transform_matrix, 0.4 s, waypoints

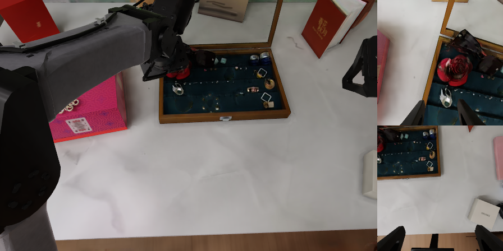R 275 -272 305, 44 0 -90, 0 -100 0, 92. L 483 62 121, 57 6 -82, 30 -94 14, 44. Camera 56 -2 559, 49 1 -87, 1 -100 0
right matrix: 0.896 0.004 0.445 0.275 0.002 -1.000 0.004 -0.272 0.445 -0.003 -0.896 0.305; gripper: 0.092
left matrix: 0.767 0.296 0.570 0.483 0.322 -0.945 0.057 0.062 0.555 0.140 -0.820 0.121; gripper: 0.044

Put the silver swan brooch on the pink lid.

left matrix: 0.747 0.422 0.513 0.478 0.404 -0.902 0.153 0.036 0.528 0.093 -0.844 0.077
